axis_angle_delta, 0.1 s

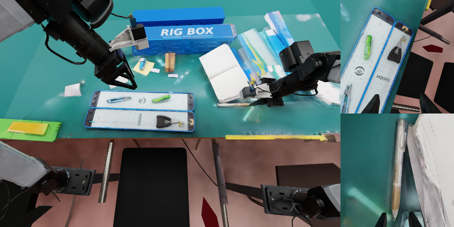R 339 -280 41, 6 35 -93, 98 17 13, 28. L 283 140 221, -12 -51 -85, -84 -40 36, 50. Camera 55 1 551, 38 6 -92, 8 -100 -3

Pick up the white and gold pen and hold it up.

right position: -0.3 0.4 -1.2; rotation: -0.30 0.95 0.00 1.4; gripper: 2.8
left position: -0.4 -0.1 0.4; rotation: -0.72 0.69 0.04 1.0; gripper: 5.1
